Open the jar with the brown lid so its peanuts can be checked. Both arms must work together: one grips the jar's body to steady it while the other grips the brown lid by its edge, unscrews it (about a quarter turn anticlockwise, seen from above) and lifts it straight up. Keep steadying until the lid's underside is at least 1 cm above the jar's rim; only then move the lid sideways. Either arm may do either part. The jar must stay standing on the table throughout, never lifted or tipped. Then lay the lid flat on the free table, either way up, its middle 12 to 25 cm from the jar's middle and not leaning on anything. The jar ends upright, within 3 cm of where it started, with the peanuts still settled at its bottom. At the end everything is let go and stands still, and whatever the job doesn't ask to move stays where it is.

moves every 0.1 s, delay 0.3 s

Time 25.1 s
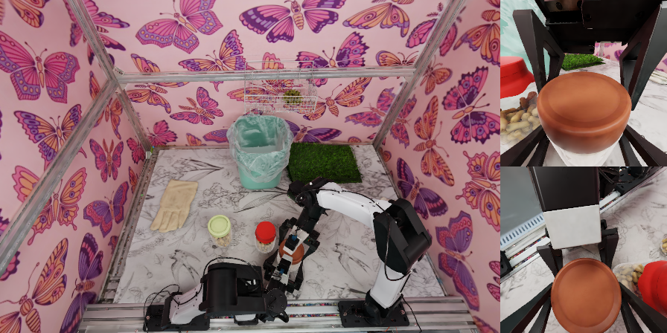C551 R532697319463578450420500560084 L532708319546511588589499454084

L500506499
L500505499
R501500499500500499514 L500505499
R502499500500500499511 L500506499499501503490
R502499500500500499510 L500505498
R503497498 L500505499
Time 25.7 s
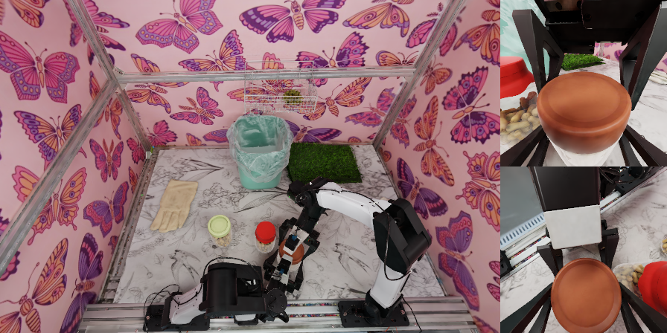C551 R532697319463578450420500560084 L532708319546511588589499454084

R505493499497504498500 L500506499
R506491500497506498500 L500505499
R510486505498511498500 L500505498
R513482510498516498500 L500505498
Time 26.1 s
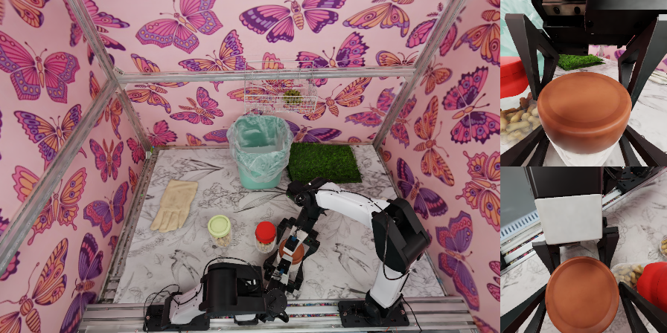C551 R531698320463579452418497558094 L532708319546511588589499454084

R515479511499522498500 L500506499
R515478510499526499500 L500505499
R512481503498528500500 L500505499499501503490
R510486499496529501500 L500506498499501503490
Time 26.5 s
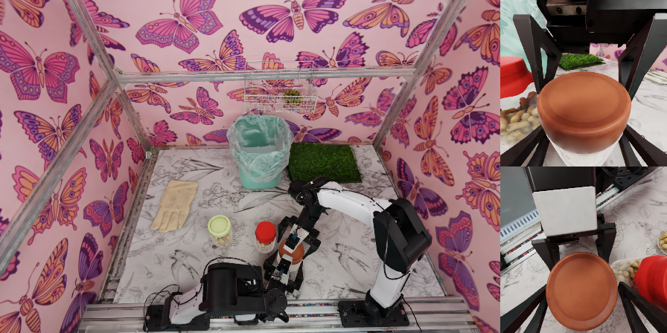C551 R532698322461580454421497562094 L532708319546511588589499454084

R507490495494529501500 L500505498499501503490
R505491494493530502500 L500505499499501503490
R503491494493530503500 L500505499499501503490
R503491495494531504500 L500505499
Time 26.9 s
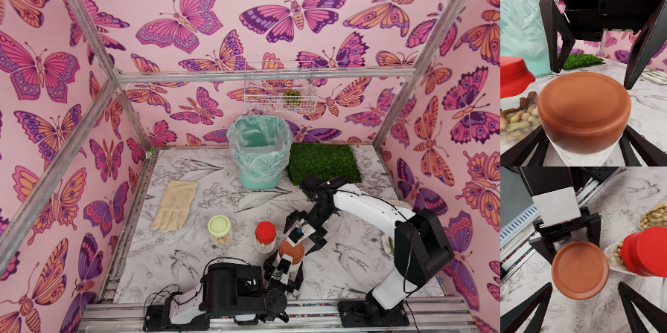C551 R536694324452581467437494577094 L532708319546511588589499454084

R502491496494531505500 L500505498
R501492496494531505500 L500505499
R500493496493530505500 L500505499
R500494496493529505500 L500505499
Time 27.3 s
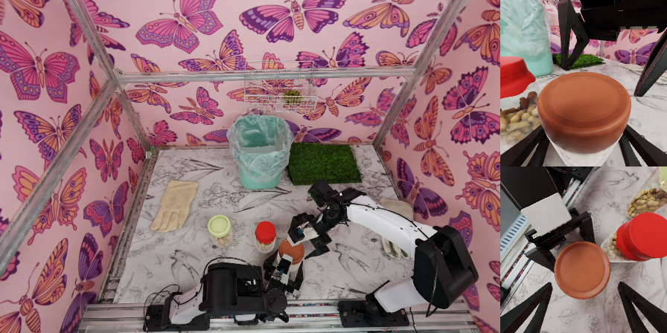C551 R537694323445581479456493590094 L532708319546511588589499454084

R500496496494526504500 L500505498
R499498495494523503500 L500505499
R499500495494518502500 L500505499
R500500496493515502500 L500505499
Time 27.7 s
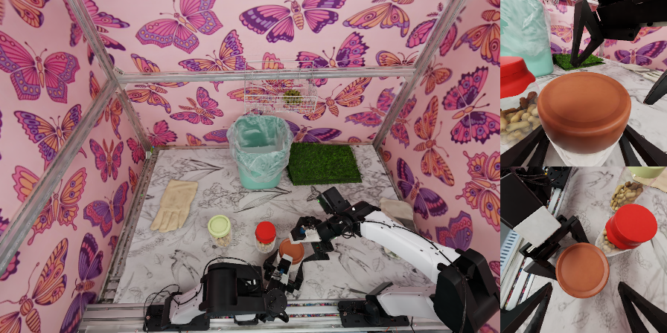C551 R538693321438578492480494598094 L532708319546511588589499454084

R501500497494511502500 L500505498
R502499498496508502500 L500505498
R502498498497506501500 L500505499
R503498497497505501500 L500505499
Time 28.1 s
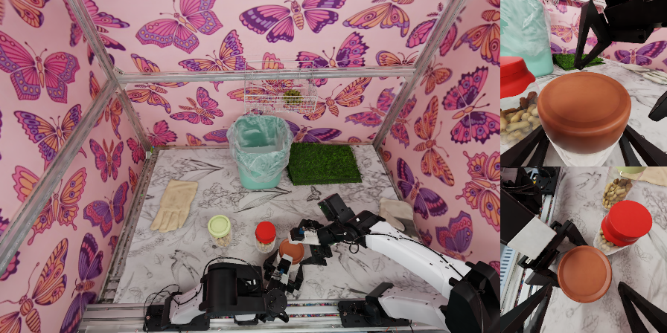C551 R537693320436577498493497600094 L532708319546511588589499454084

R503498497497505501500 L500505498
R503498497497505501500 L500505498
R503497497497505501500 L500505499
R503497497498504501500 L500505499
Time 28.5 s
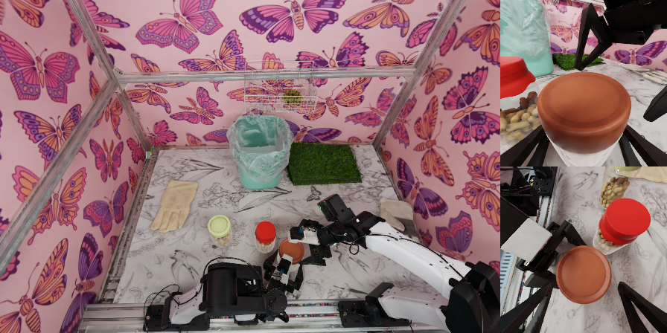C551 R537693320436577498495498600094 L532708319546511588589499454084

R503497497498504501500 L500505498
R502497496498504502500 L500505499
R502497496498504502500 L500505499
R502497496498504502500 L500506498
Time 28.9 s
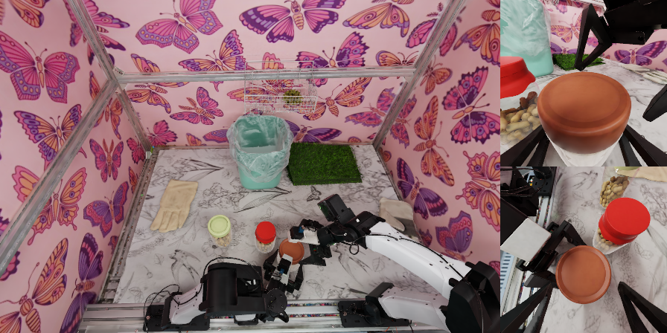C551 R537693320436577499496498600094 L532708319546511588589499454084

R503498496497504501500 L500505498
R503498496497504501500 L500505499
R502499496497503501500 L500505499499501503490
R502499497497503501500 L500505499
R502499497497503501500 L500505498
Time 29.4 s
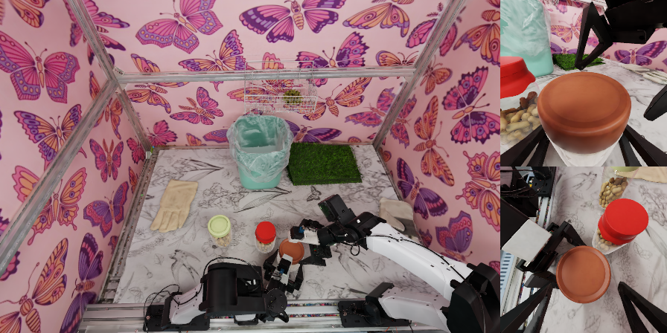C551 R537693320436577499497498600094 L532708319546511588589499454084

R502499497497502501500 L500505498
R502499497498502501500 L500505499
R502499497498502501500 L500505499
R502499497498502501500 L500505498
R502499497498502501500 L500505498499501503490
R502499497498502501500 L500505499
R502499497498502501500 L500506499
R502500498 L500505499
R501500498 L500505498
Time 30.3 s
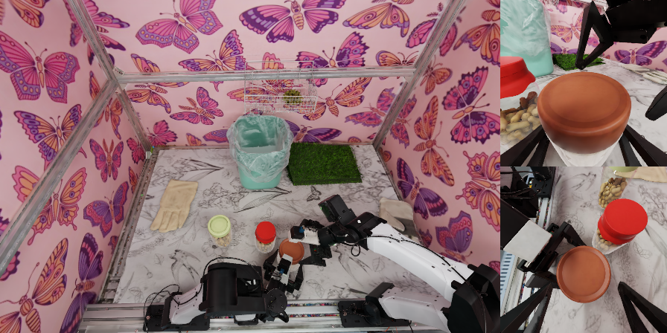C551 R537693320436577500498498600094 L532708319546511588589499454084

L500506498499501503490
L500505499
L500505499499501503490
R499501498498499500500 L500506498499501503490
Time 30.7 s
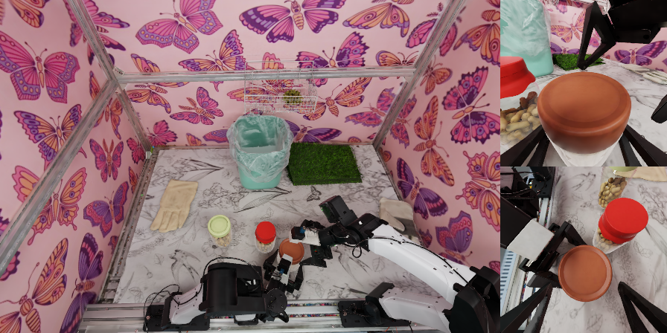C551 R537693319436577500499499600094 L532708319546511588589499454084

R497503498499498499500 L500506498499501503490
R494508498499494498500 L500505499
R491512499499491497500 L500505499
R488512499500489497500 L500505498499501503490
R485506502502489499500 L500506498499501503490
R485499504504490501500 L500505499
R486498503503492501500 L500505499
R488497502503494501500 L500505498
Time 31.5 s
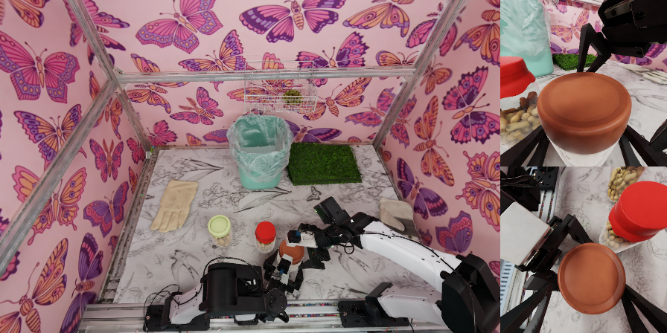C551 R536698318439579493493504600094 L532708319546511588589499454084

R490496502502495501500 L500505498499501503490
R492495502501496501500 L500505498
R493496502501496501500 L500505499
R494496502501497501460 L500505499
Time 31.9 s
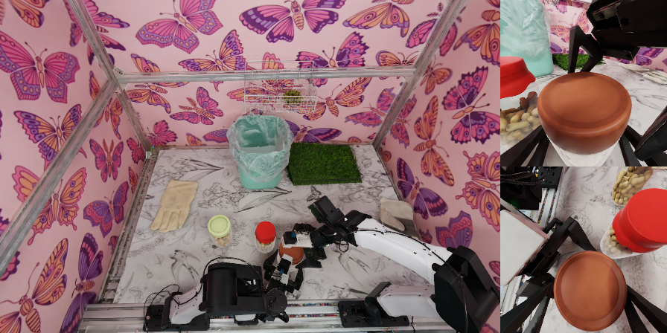C551 R533699318440579491487502599094 L532708319546511588589499454084

R495496501501497501460 L500505498
R495495498499497502460 L500505499
R495495498499497501460 L500505499
R495495498499497501460 L500505499
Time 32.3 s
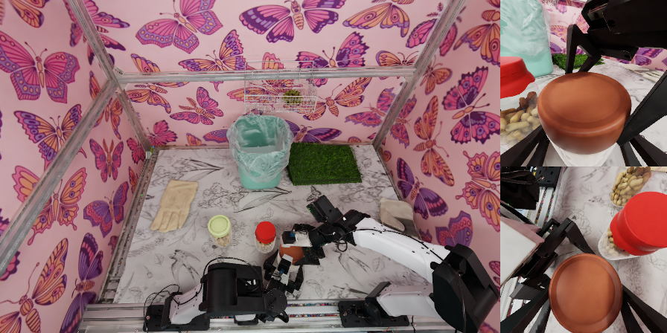C551 R533699319440580492487500599084 L532708319547511588588499453084

R495495498499497501490 L500505499
R495495499499497501490 L500505499
R496495497498495501490 L500505499
R496495496498493501490 L500505499
R497496494497489501490 L500505499499501503490
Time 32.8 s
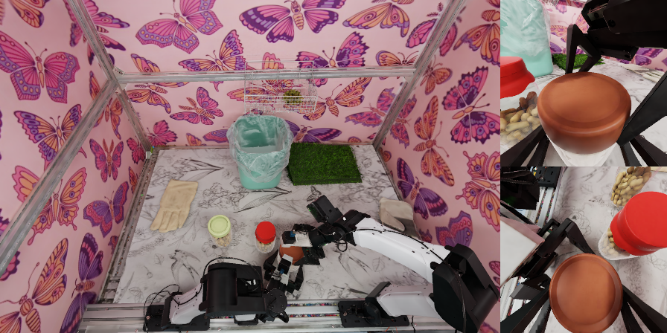C551 R533699319440580492487500599084 L532708319547511588588499453084

R498496492497485502490 L500506498499501503490
R499496491497478503490 L500506498499502504490
R500496488498473503490 L501506496500503505490
R501496485498467503490 L502506494500505505490
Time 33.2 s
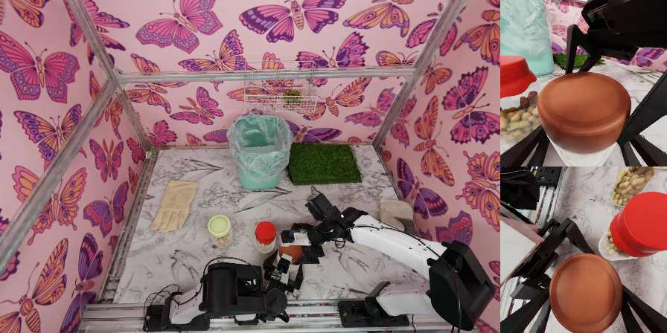C551 R532699320442581490485502599084 L532708320545511589589497455084

R504496481499463503490 L503507491500506506490
R508496478500459503490 L506507489500509506490
R510497476501457504490 L509507487500510506490
R511497475502457505490 L511507486499512506490
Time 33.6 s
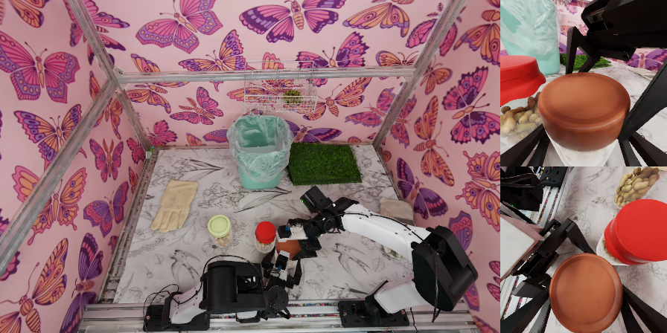C551 R530698323443580481476505597084 L530708323539511591592496461084

R512497474504455505490 L514507484499514505490
R509499478499468503490 L513506487499511503490
R506500483498477502490 L511505490498509502490
R505497484497485501490 L510506492498508502490
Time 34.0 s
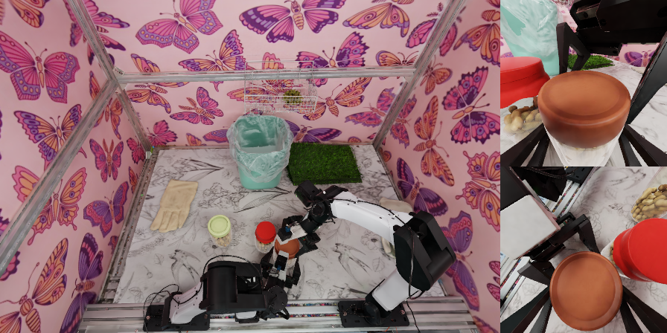C551 R530698323449580468448501586083 L529708322539511592592499461084

R504494485496490500490 L509506492498507501490
R504488486496493499490 L509506493498507501490
R504484487495495498490 L509505493498507501490
R505479489494496498490 L508505493498506501490
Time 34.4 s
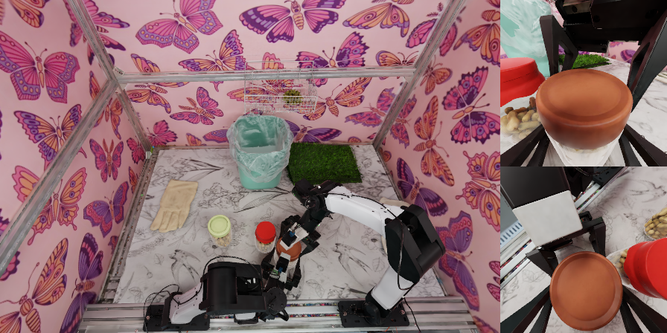C551 R531697322454580462433496574083 L530708321541511590591501458084

R505476490495497498490 L508505493498506501490
R505480491495497498490 L508505493498506501490
R505484492496498498490 L507506494498506502490
R505489492496498499490 L507506493498506502490
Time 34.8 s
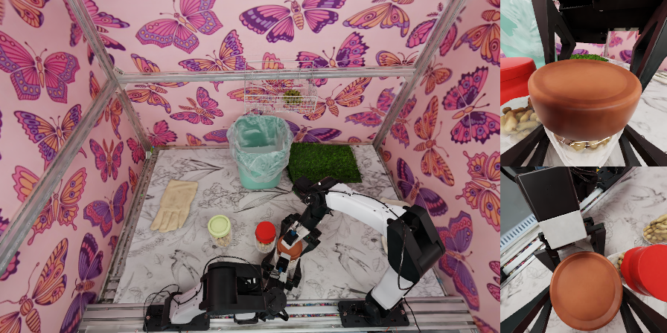C551 R531693322455580460430497571082 L530708321542511590591500458084

R504492493497499499490 L507506493498506502490
R503494494497499499490 L507505493498506502490
R503494496 L507505494498505502490
R502494496 L507506493498505502490
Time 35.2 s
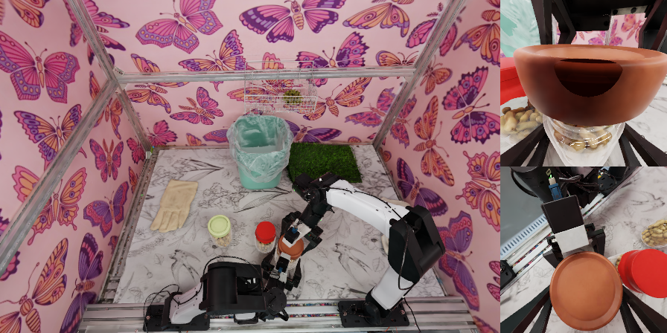C551 R532690321456579458429498571082 L530708321542511590591500457084

R502495496 L507505493498505502490
R502495496 L507505494498505502490
R502495496 L507505494498505502490
R502495496 L507505494499505502490
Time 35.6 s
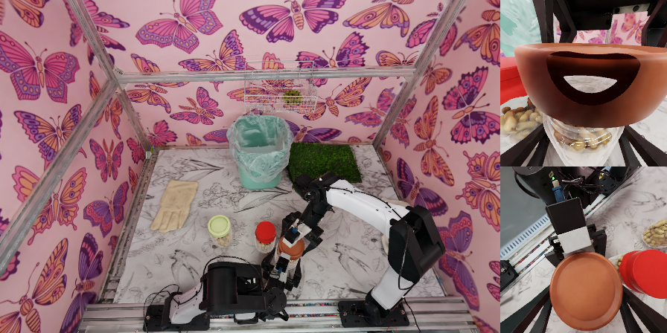C551 R532690321457579457429499570082 L530708321542511590591499457084

R502495496 L507505494499505502490
R502495496 L507505494498505502490
R502496497 L507505494498505502490
R501497498 L507505494498505502490
R501498499 L507505494499505502490
L507505494499505502490
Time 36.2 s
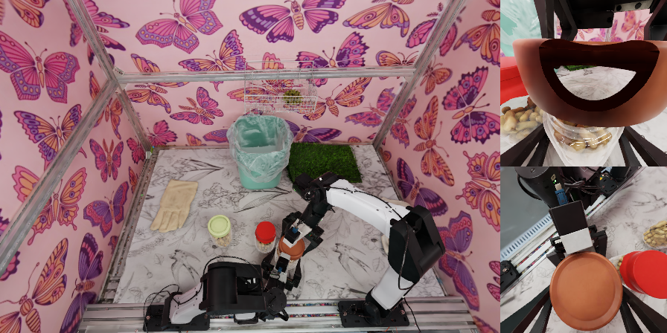C551 R532689320457579456429500570082 L530708321542511590591499457084

L507505494498505502490
R504498503499502500490 L507505494498505502490
R508497507499503500490 L507505494498505502490
R516495518499507499490 L507505494499505502490
R524494528499510499490 L507505494499505502490
R520497524499508499490 L507505494498505502490
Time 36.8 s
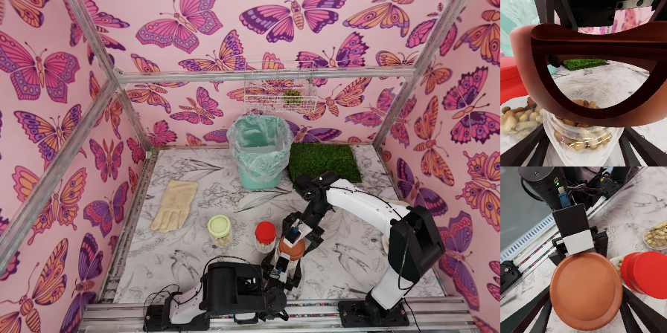C551 R532688320457579456429500570082 L530708321542511590591499457084

R522501523498508499490 L507505494498505502490
R525505524498508499490 L507505494499505502490
R528505530498510499490 L507505494499505502490
R531510534500511499490 L507505494498505502490
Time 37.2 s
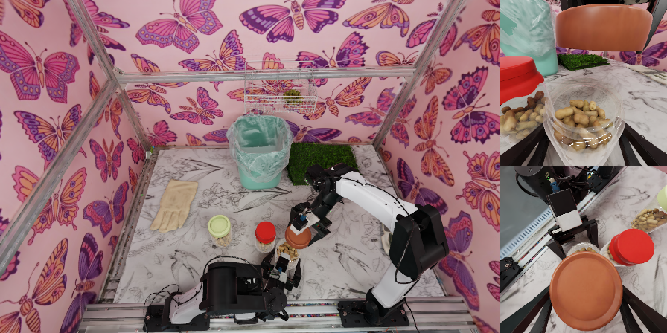C551 R538685328452579461436499577082 L530708321542511590591499457084

R529515533501511499490 L507505494498505502490
R529520531501510499490 L507505494498505502490
R520517524502507499490 L507505494499505502490
R517526522503507499490 L507505494499505502490
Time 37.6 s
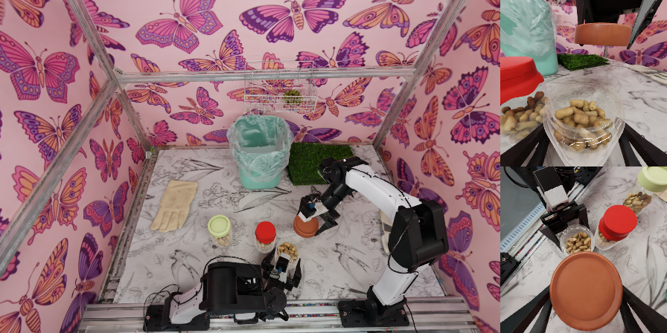C551 R546685337447578467446499584082 L530708321542511590591499457084

R515534521504508499490 L507505494498505502490
R517544522503510499490 L507505494498505502490
R516553518501513499490 L507505494499505502490
R511556516501514499490 L507505494499505502490
